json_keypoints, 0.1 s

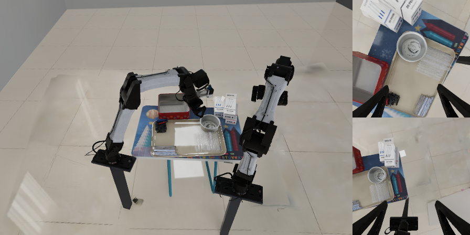R 275 -356 311, 49 -2 -87, 0 -100 2, 95. L 297 -45 170, 21 -25 -94, -77 -64 -1, 94. Camera -599 -182 953, 71 19 -68, 26 -96 0
{"right": {"points": [216.6, -353.8, 416.1, 274.6, -298.4, 310.0, 275.1, -412.9, 312.3]}, "left": {"points": [271.1, -15.4, 283.3, 253.2, -81.6, 169.6, 340.6, -8.5, 170.3]}}

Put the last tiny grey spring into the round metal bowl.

{"right": {"points": [216.6, -353.7, 416.2, 274.5, -298.3, 310.1, 275.2, -412.9, 312.5]}, "left": {"points": [272.4, -16.8, 278.4, 253.1, -81.9, 164.1, 341.0, -8.6, 164.8]}}
